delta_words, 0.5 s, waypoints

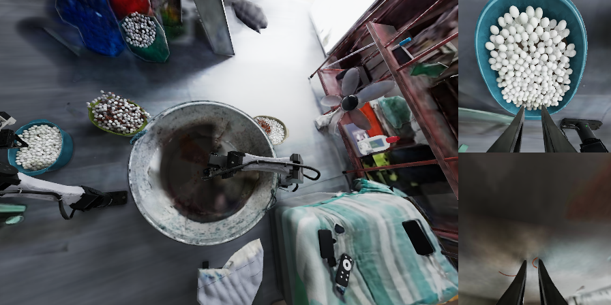R 107 758 99, -4 100 -4, -23 3 97, 14. L -780 708 181, -1 100 -1, 98 1 19, 23. Camera 850, 18 95 26, 98 -19 0

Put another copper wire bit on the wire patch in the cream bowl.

R down 4 away 3 cw 1 tipright 1 close 14 L left 1 up 2 tipaway 0 close 1
